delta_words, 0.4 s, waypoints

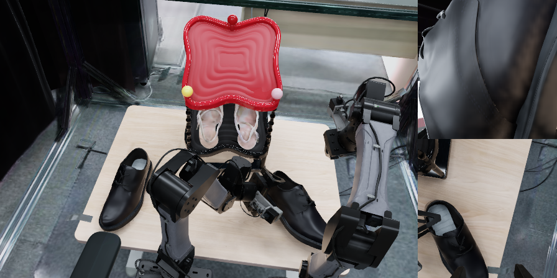R 344 698 611, 0 91 42, 99 -7 15, 46. L 214 908 617, 86 44 25, -36 88 -31, 92. Camera 974, 1 73 68, 100 -1 0

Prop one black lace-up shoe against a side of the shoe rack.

R left 24 down 20 away 12 ccw 19 tipright 5 close 1 L left 56 up 21 near 13 tipnear 2 tipleft 2 open 1
